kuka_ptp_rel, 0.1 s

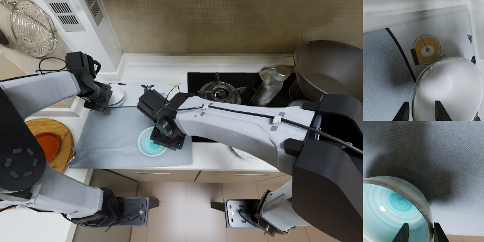R joints 52 104 72 -45 -5 68, 217 75 59, 6 22 -97, -25 -94 -23, 30. L joints 13 100 64 -28 -7 -64, 391 339 70, 40 22 -89, 90 -25 35, 32. Camera 39 10 554, 48 2 -88, 1 -100 -1

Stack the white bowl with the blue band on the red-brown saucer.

R: PTP_REL {A1 0.06, A2 0.11, A3 0.14, A4 -0.10, A5 0.07, A6 0.00}
R: GRIP(19.0)
L: PTP_REL {A1 -0.07, A2 0.03, A3 0.03, A4 -0.15, A5 -0.09, A6 -0.11}
L: GRIP(19.3)
